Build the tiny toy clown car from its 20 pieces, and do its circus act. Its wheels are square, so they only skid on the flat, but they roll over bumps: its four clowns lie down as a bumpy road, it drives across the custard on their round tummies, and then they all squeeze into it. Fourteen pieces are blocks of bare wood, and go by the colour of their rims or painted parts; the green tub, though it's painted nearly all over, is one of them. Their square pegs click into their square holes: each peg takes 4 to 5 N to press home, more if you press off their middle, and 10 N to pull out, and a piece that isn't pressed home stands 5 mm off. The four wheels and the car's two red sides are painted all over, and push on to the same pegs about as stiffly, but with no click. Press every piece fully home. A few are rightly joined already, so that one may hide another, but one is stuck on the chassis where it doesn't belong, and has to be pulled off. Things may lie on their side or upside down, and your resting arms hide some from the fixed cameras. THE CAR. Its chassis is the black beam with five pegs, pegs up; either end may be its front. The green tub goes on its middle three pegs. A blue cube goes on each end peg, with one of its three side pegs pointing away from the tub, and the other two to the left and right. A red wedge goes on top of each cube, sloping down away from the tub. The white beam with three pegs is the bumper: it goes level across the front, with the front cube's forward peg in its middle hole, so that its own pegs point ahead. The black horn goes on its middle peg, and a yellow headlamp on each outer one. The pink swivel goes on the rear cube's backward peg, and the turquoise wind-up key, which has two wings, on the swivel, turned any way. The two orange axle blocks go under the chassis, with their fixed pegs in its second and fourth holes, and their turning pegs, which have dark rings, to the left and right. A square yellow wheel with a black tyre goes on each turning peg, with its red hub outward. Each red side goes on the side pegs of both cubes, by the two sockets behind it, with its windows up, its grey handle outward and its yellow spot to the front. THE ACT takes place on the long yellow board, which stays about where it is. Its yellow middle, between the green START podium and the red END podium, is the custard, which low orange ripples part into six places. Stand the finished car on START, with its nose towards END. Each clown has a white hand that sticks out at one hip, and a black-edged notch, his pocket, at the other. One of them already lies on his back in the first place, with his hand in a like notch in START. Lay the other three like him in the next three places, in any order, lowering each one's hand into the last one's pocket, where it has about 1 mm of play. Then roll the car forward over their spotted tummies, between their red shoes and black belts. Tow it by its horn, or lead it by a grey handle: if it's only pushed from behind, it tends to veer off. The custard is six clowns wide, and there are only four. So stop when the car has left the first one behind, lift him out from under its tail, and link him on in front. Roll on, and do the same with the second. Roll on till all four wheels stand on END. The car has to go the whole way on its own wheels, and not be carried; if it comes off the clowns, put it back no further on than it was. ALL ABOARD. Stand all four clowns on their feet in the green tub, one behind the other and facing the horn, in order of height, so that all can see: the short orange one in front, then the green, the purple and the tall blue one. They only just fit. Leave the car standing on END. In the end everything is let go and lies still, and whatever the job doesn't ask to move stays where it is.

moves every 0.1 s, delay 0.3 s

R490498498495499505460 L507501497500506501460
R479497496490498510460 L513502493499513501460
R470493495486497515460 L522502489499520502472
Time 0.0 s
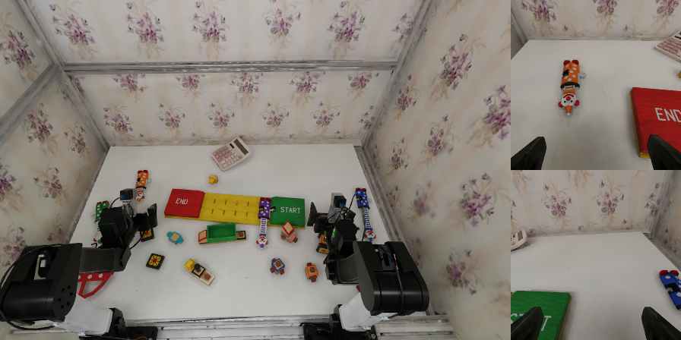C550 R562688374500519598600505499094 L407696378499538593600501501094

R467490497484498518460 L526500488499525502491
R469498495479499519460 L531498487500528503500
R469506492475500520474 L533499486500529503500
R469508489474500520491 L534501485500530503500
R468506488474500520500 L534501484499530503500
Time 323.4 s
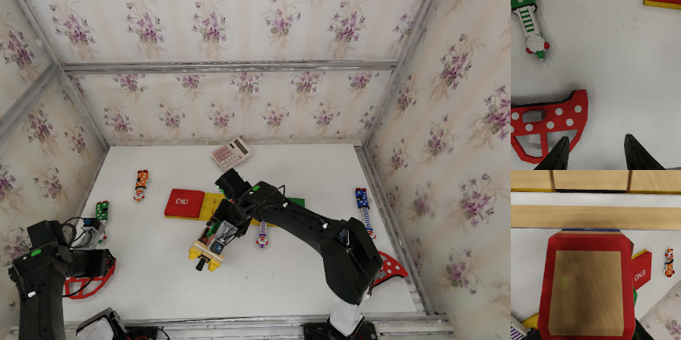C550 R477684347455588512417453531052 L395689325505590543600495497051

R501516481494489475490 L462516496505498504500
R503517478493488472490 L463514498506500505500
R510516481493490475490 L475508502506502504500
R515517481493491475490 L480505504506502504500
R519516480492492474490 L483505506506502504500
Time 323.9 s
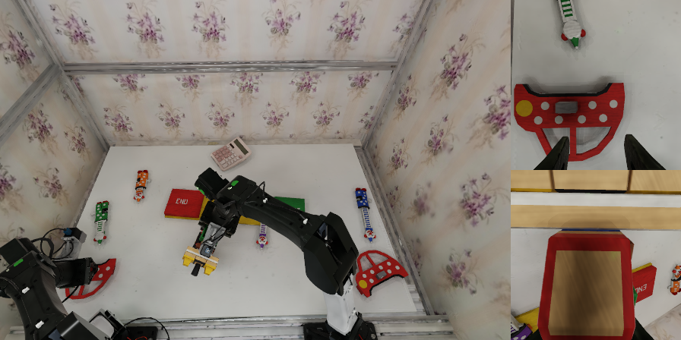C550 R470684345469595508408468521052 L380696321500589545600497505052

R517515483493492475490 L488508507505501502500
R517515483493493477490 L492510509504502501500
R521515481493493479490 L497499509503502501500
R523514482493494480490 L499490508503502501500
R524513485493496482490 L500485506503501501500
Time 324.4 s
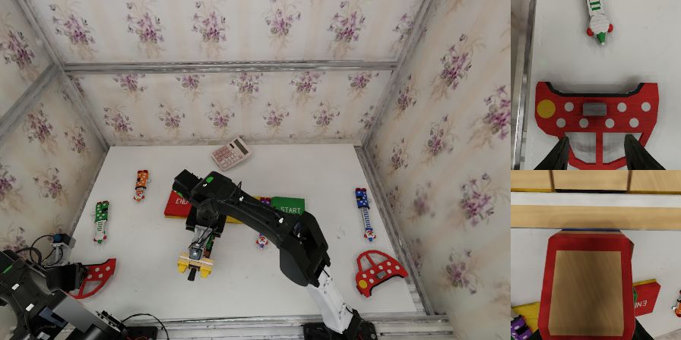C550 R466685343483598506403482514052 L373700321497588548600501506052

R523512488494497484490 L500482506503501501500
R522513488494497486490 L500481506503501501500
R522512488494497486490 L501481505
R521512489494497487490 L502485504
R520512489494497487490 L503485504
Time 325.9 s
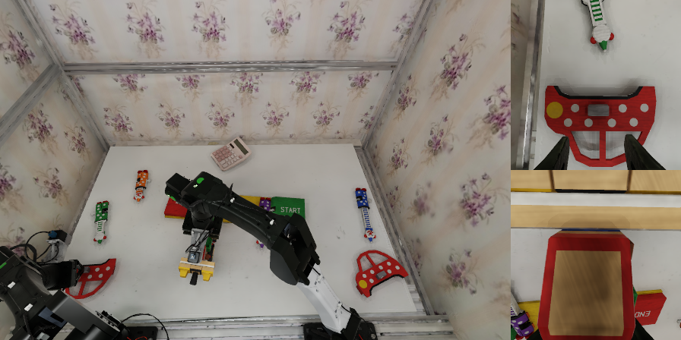C550 R467686341490599503401490511052 L372695322496587549600502505052

R517509490495498490490 L501491505
R517508490495499490490 L501491505
R517508490495499490490 L501492504
R517508490495499490490 L502494503
R517508490495499490490 L502498501
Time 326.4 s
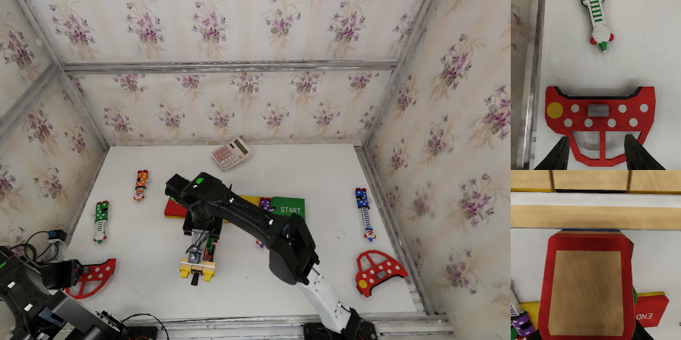C550 R467686341492600503401491510052 L372694322496587549600502505052

R517508490495499490490
R516508490496499491490
R514505492496499493490
R511502493497499495490
R509501494497499495490
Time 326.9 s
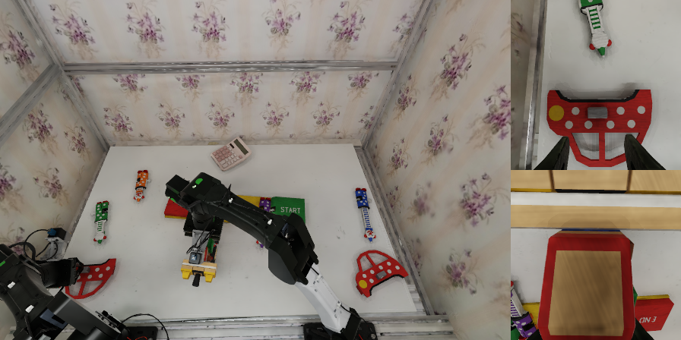C550 R468687341495600502401494510052 L373693323496586551600502504052

R509502495498499496490
R508501495498499496490
R508501495498499496490
R508501495498500496490
R508501495498500496490
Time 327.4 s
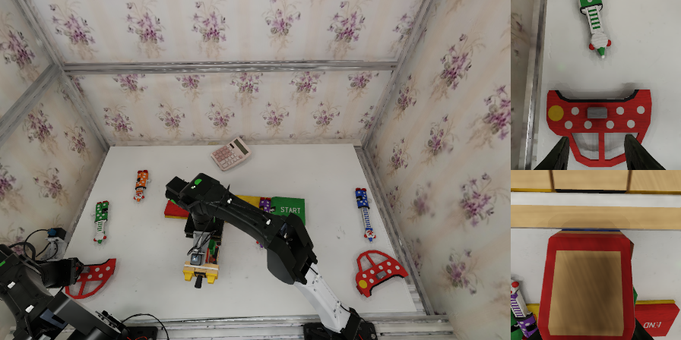C550 R469688340497600501401497510052 L373693323496586551600502504052

R508501495498500497490
R508501495498500497490
R509505494498500496490
R510508493498500496490
R512511493497500496490
R512511493498500497490
R509507494
R507502496
R505497497
R505496497
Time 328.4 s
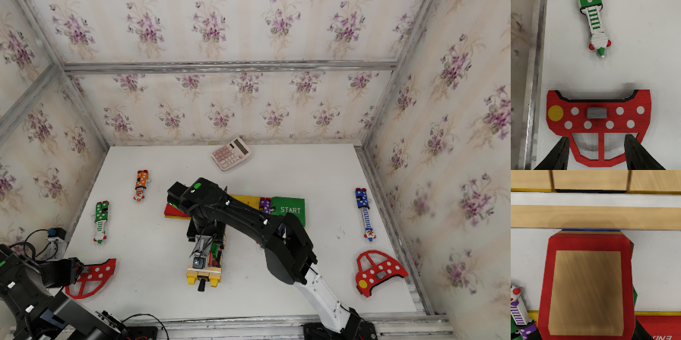C550 R471693339501600498400501509052 L373693323496586551600502504052

R506496496
R507496496
R507499496
R507501496
R506504496
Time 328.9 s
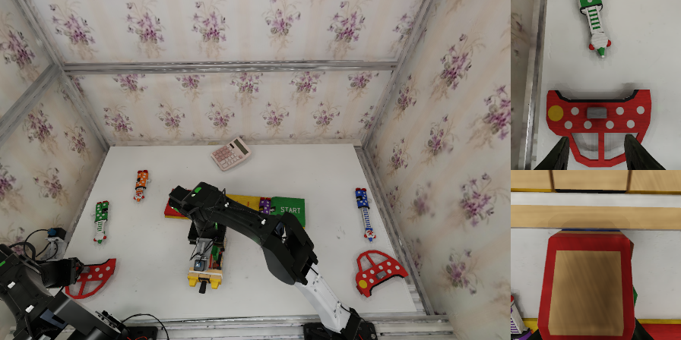C550 R471697339501600499400501509052 L373693323496586551600502504052

R506506496
R506506496
R506506496
R507506495
R507506495
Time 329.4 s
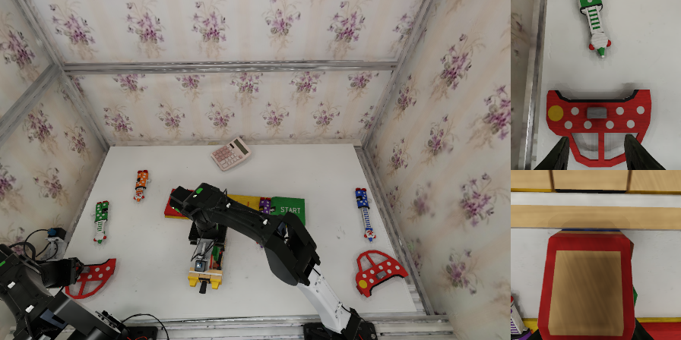C550 R471697339499600500400499509052 L373693323496586551600502504052

R507506495
R507506495498500498490
R507506495498500498535
R507506495498500498535
R507506495498500498529
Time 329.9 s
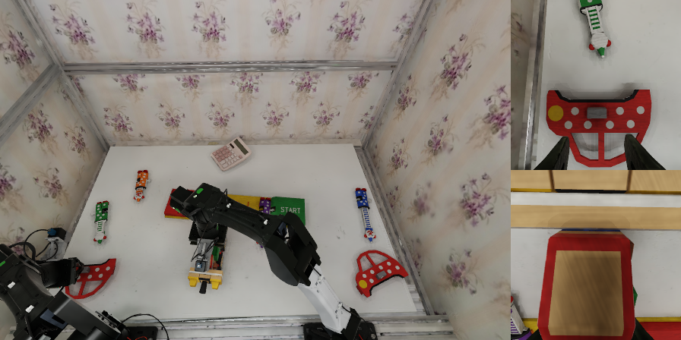C550 R471697339499600500400499509052 L373693323496586551600502504052

R508504494498500497500
R508502495498500497500
R506500496
R506500496
R506500495
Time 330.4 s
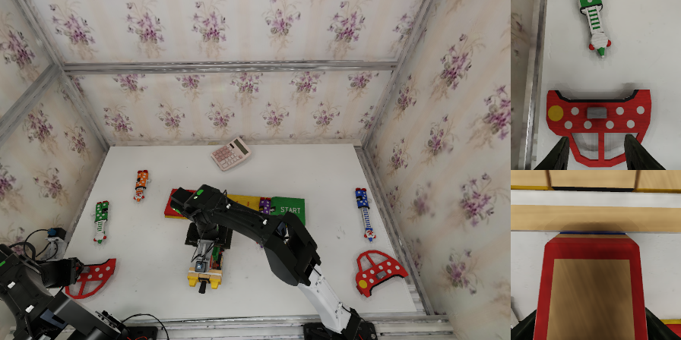C550 R471698339499600500400499509085 L373693323496586551600502504052

R506500496
R506500496
R506500496
R506488496501502499500
R506476496504503500500
R506462497507504501500
R505448497509506503500
R504448499509506503500
R514454502507507502500
R524464504503507500500
R531478512500512499461
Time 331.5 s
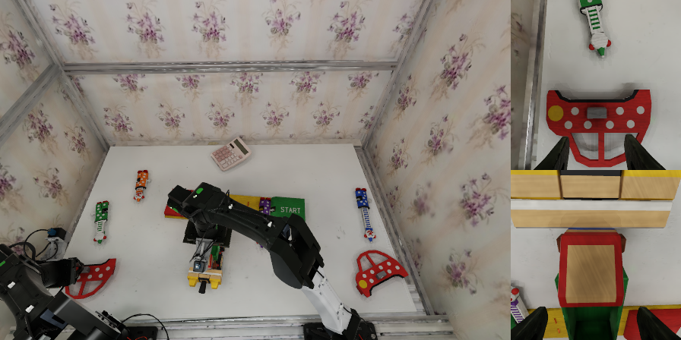C550 R470688339496600508401495511085 L373693323496586551600502504052

R533487522499518500461
R534494530499524501479
R533500531499527501500
R532502529499528502500
R529503529499528503500
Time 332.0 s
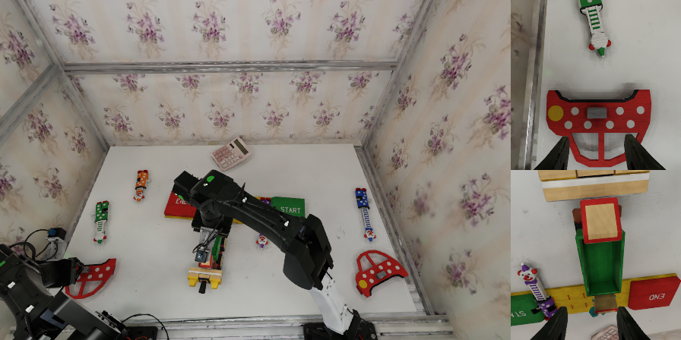C550 R478680344495599511403492525047 L373693323496586551600502504052

R530502530500528504500
R530501530500528505500
R531502528500528506500
R530501527500528506500
R530501525500529507500
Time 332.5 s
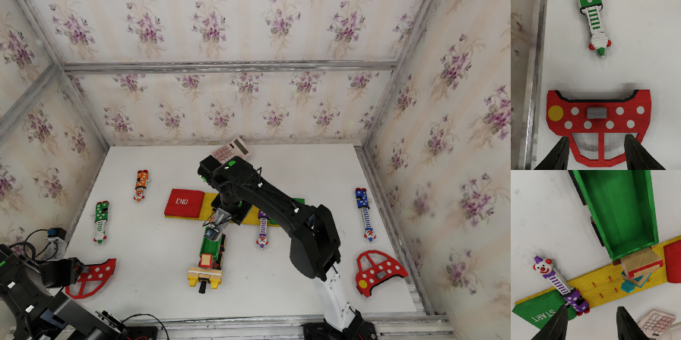C550 R488683355497599510415492552047 L373693323496586551600502504052

R530501525500529507500
R531502523500528507500
R532502522500528507500
R533501521501528507500
R533501520501528507500
